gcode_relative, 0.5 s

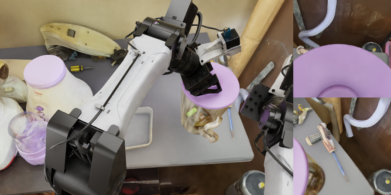R 250 -298 244, 59 -35 -73, -59 -81 -9, 42. L 348 -214 220, 0 -73 -68, -100 -3 4, 65. Camera 6 4 701, 54 -8 -84, -14 -99 1

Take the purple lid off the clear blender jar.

T1 G91 G1 X0.0 Y0.0 Z0.0 A0.0 B0.0 C0.0 S42.2
T2 G91 G1 X-0.1 Y-0.2 Z-0.2 A-0.2 B-0.3 C-0.1 S64.2
